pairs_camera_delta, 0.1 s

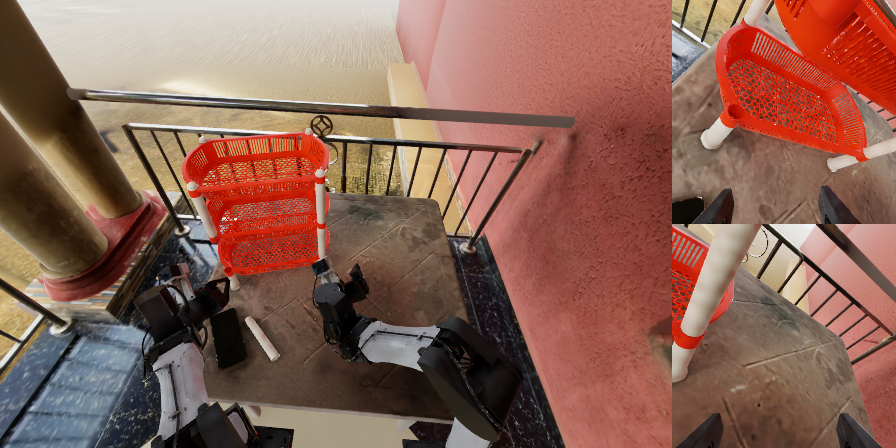R 28 133 786, 14 -53 83, 83 -40 -39, 69. L -299 159 732, 14 -36 92, 81 -50 -31, 53. Camera 814, 2 -69 -72

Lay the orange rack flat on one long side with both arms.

R: position x=-30 y=-19 z=+5 rotation rx=+10.3 ry=-0.2 rz=+9.9 grip=-3 | L: position x=-12 y=-58 z=-31 rotation rx=+12.6 ry=-2.0 rz=+11.3 grip=+4
